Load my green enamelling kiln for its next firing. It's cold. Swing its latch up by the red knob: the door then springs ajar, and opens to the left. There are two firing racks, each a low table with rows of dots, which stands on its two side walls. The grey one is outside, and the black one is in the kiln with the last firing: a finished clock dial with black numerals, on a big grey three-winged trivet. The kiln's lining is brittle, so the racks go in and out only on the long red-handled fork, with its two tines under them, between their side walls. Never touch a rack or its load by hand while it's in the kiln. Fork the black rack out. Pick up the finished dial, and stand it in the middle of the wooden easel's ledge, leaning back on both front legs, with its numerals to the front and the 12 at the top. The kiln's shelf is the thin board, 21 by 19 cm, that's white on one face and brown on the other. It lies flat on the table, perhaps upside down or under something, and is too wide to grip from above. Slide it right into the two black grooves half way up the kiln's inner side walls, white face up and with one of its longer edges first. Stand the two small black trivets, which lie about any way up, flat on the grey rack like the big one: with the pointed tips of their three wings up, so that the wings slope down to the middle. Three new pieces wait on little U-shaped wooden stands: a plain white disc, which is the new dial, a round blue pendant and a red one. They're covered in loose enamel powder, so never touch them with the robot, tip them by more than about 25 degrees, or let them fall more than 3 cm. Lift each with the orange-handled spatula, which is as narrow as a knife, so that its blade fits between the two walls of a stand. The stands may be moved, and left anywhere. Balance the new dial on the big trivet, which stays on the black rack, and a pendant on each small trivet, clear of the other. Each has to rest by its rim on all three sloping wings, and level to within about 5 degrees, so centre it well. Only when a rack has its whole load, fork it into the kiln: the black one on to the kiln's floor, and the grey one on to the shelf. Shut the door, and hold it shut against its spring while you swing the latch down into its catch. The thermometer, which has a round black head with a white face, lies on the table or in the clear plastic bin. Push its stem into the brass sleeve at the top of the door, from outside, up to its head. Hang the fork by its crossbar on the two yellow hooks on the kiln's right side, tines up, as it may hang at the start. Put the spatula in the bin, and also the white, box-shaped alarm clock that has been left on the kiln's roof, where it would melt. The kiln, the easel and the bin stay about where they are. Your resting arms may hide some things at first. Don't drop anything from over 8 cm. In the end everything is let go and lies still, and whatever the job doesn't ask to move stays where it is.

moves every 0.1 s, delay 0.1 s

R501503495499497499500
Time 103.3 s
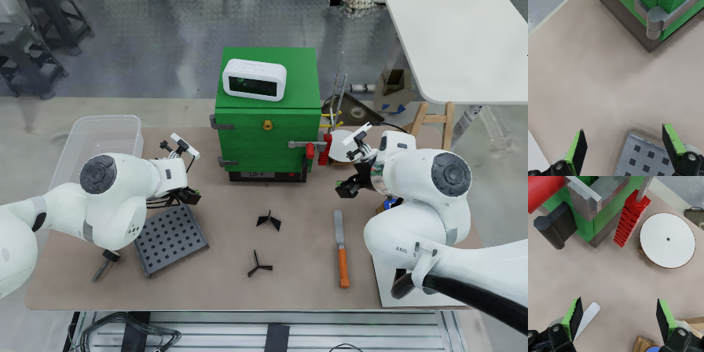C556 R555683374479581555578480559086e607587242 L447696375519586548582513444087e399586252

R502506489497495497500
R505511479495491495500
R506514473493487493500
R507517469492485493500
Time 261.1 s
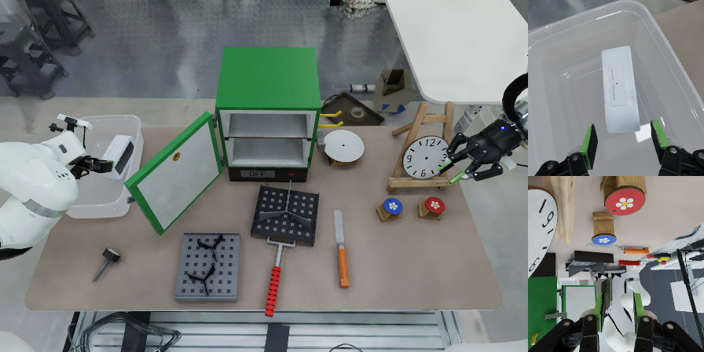C556 R609678366431561460545492411036e620597288 L384695395512579560597502477065e387587262

R471509481511486494500
R472510481511486494500
R473511482511486494500
R472512482511486494500
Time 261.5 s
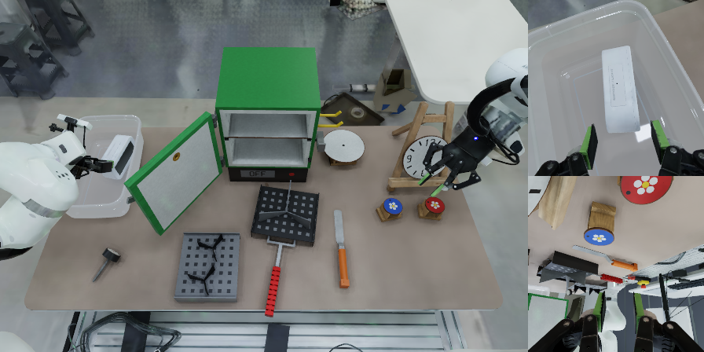C556 R596681359446573458563501422036e612591279 L384695395512579560597502477065e387587262

R473512481511486494500
R485508488507492496500
R485508489507492497500
R482510487509488496500
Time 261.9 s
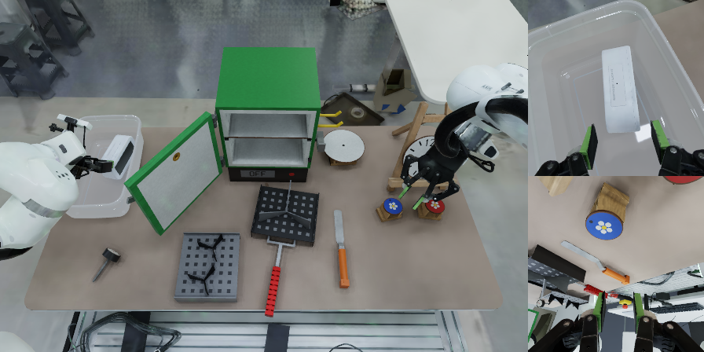C556 R588684354457581460574506433036e606588269 L384695395512579560597502477065e387587262

R482509488506491496500
R480509487507492496500
R483511488509489497500
R484511489507492496500
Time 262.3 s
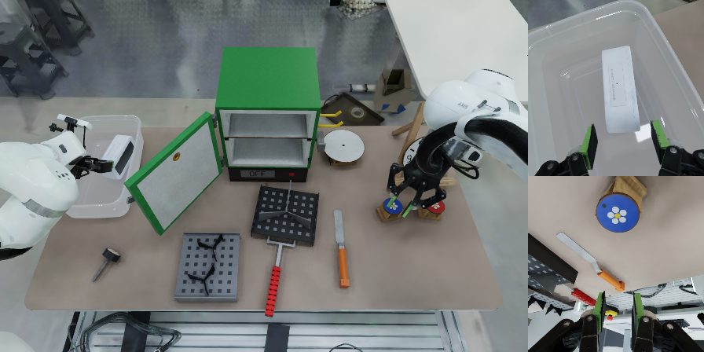C556 R579689349468587463584509447036e603587262 L384695395512579560597502477065e387587262

R480509487507492495500
R483511489508489496500
R484512490507491496500
R481511487507491496500
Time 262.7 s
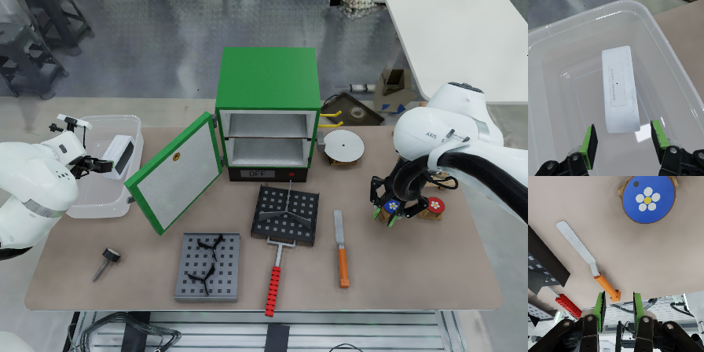C556 R569693344479593469591507460036e600586255 L384695395512579560597502477065e387587262

R483511488509489496500
R483512489507492496500
R482513487507492496500
R486512491507490497500
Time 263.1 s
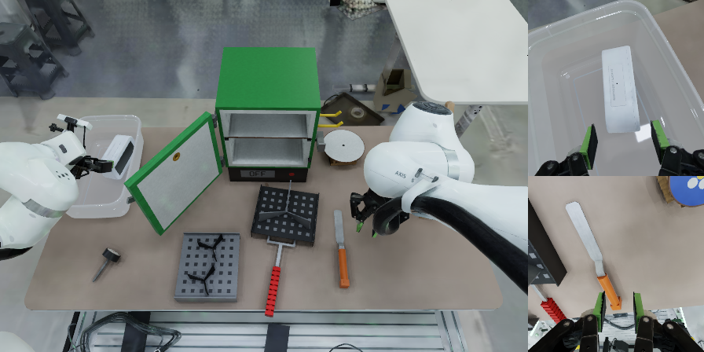C556 R563697340487596476596506473036e598586248 L384695395512579560597502477065e387587262

R483513491507491496500
R485511490506493497500
R491508493505494498500
R491509494505495498500
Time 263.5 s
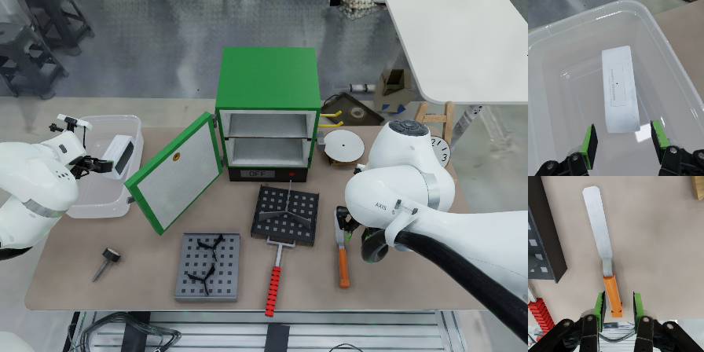C556 R556702337493598484599504485036e597587244 L384695395512579560597502477065e387587262

R492507494504496498500
R495505496503497498500
R497503498502497499500
R497504497502498499500
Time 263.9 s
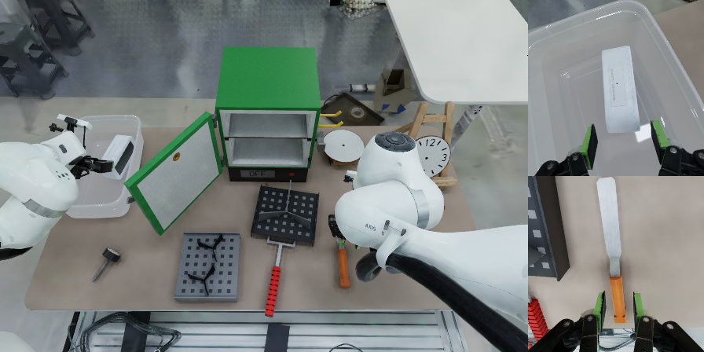C556 R553704335497599488600502490036e597587243 L384695395512579560597502477065e387587262

R496504497502498499500
R496504496502497498500
R495504497502497498500
R498502498
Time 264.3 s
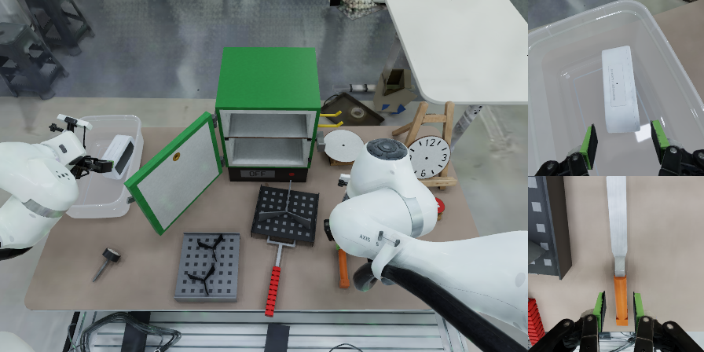C556 R551705334499599490600501494036e596587242 L384695395512579560597502477065e387587262

hold
hold
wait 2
R501506500
R501512499
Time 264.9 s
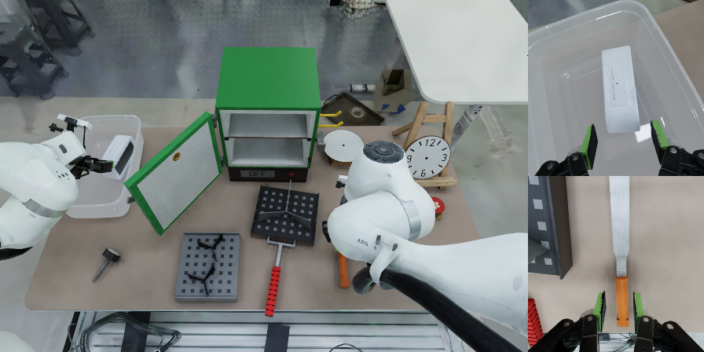C556 R551706333499600490600500494036e596587243 L384695395512579560597502477065e387587262

R500516499
R500516499
R500515499501499500500
R500516499
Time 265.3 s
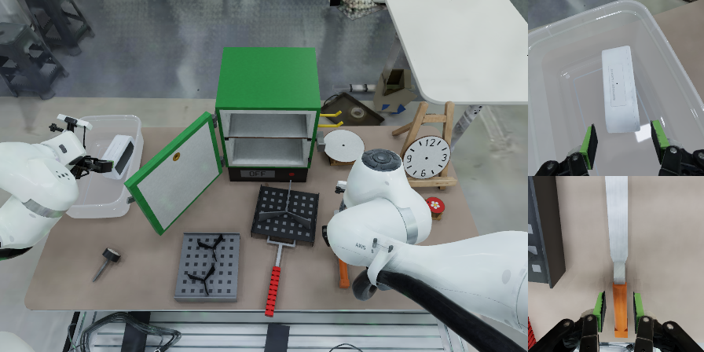C556 R551712333499600491600500495036e596587246 L384695395512579560597502477065e387587262

R499516499
R500514499
R500508500500500499464
R500502500500500499464
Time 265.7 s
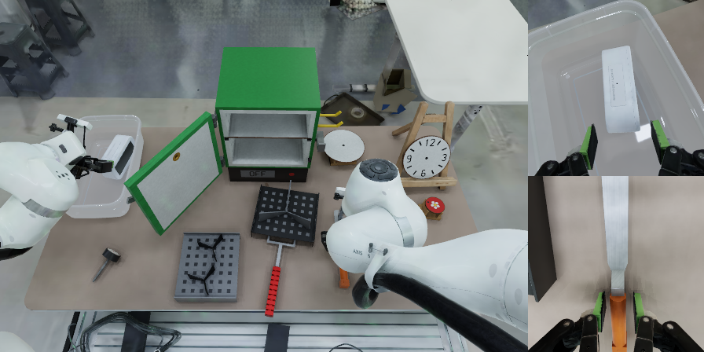C556 R552718332499600491600500495033e595587248 L384695395512579560597502477065e387587262

R499499500500500500467
R500500500500500500477
R500500500500500500481
R500500500500500500481
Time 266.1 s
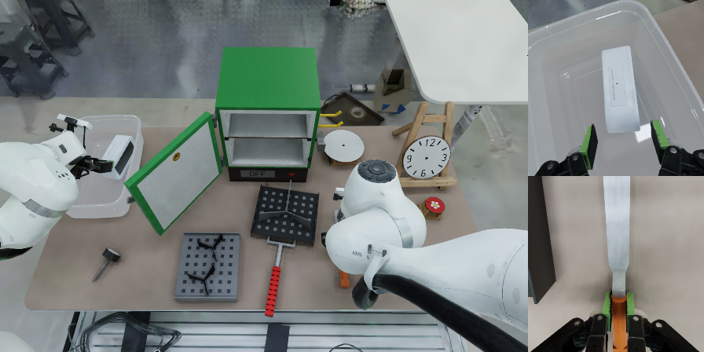C556 R551717332500600491600500495018e595587248 L384695395512579560597502477065e387587262

R500500500500500500481
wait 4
R500492500
R500484500
R499479499
R499481499
R499491499
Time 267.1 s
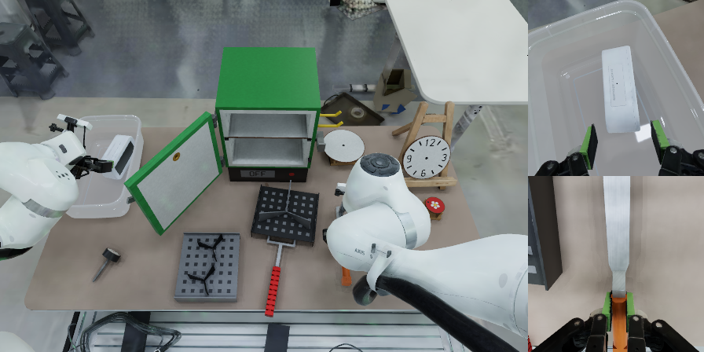C556 R551711332500600492600499495018e596587244 L384695395512579560597502477065e387587262

R500497500
hold
hold
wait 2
R506495498500499501490
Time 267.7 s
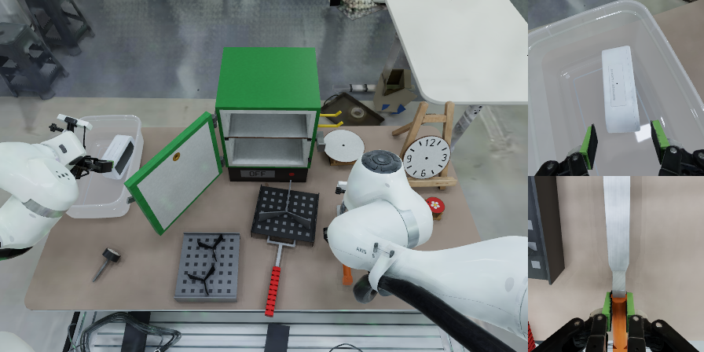C556 R552710332500600491600500495018e596587242 L384695395512579560597502477065e387587262

R514490496500497500490
R526485492500496500490
R530483490500495500490
R530485491500496500490
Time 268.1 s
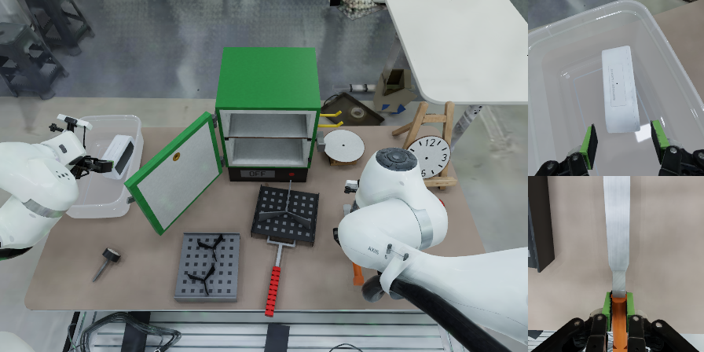C556 R560705330500600491600500501018e598588235 L384695395512579560597502477065e387587262

R530489491500495500490
R532492490500494500490
R536492490500495500490
R523494494501497499490
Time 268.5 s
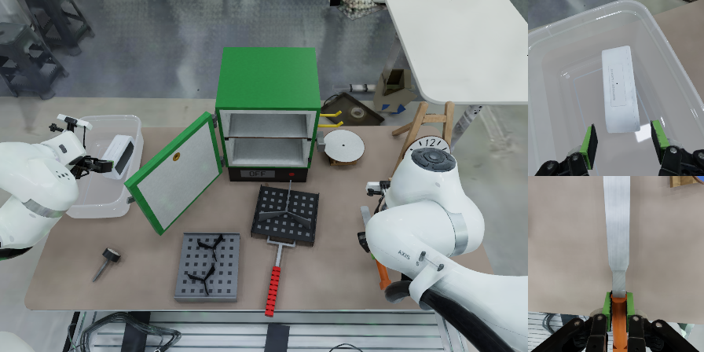C556 R573701326500600491600501508018e601591225 L384695395512579560597502477065e387587262

R522498494500496499490
R528502492500495500490
R538501490500495500490
R525499493501497500490
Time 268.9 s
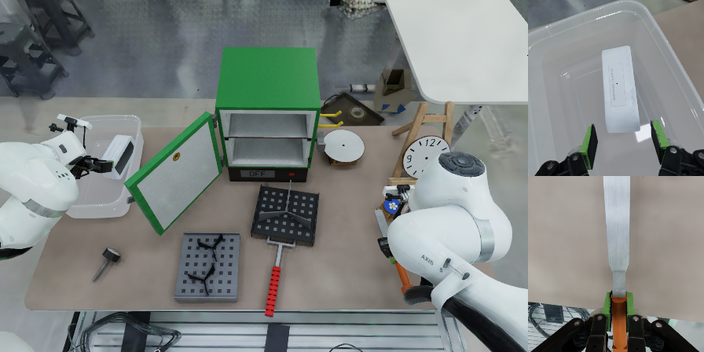C556 R584700323500600492599501515018e602593219 L384695395512579560597502477065e387587262

R518503494500497499490
R519506495500496499490
R523506495500497500490
R518504496501498500490
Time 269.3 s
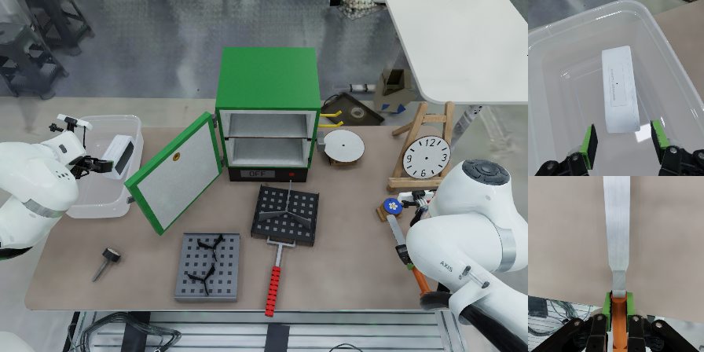C556 R592702321500600492598501519018e603595215 L384695395512579560597502477065e387587262

R513503497501498499490
R510503498
R508502498500499500490
R508502498
